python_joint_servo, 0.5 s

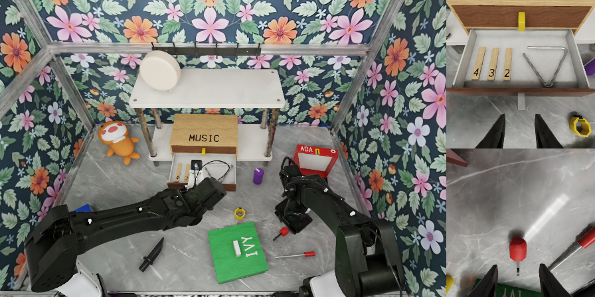R joints 10 83 51 -57 0 63, 228 -268 61, 0 0 -100, -81 -59 0, 45. L joints -57 94 66 -28 -39 -43, 306 27 158, 77 -3 -64, -3 -100 0, 34. Camera -130 -44 883, 64 -1 -76, 0 -100 1
right.servo_j([0.170, 1.452, 0.893, -1.000, -0.007, 1.107])
right.gripper.move(0.045)
left.servo_j([-0.992, 1.633, 1.157, -0.493, -0.675, -0.758])
left.gripper.move(0.034)

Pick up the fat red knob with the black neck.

right.servo_j([0.177, 1.469, 0.829, -0.873, -0.008, 1.114])
right.gripper.move(0.046)
left.servo_j([-0.992, 1.629, 1.158, -0.499, -0.675, -0.762])
